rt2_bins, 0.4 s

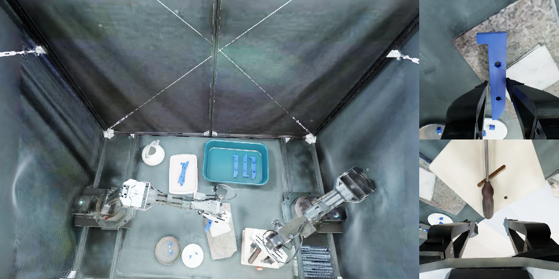R -204 -198 173, -28 24 -93, -66 -75 0, 46. L -40 -12 68, 0 2 -100, -32 -95 -2, 19. Camera -219 19 1258, 45 -1 -89, 2 -100 2

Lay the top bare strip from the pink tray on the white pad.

0 128 128 128 128 128 128 61 111 109 121 129 128 111 255
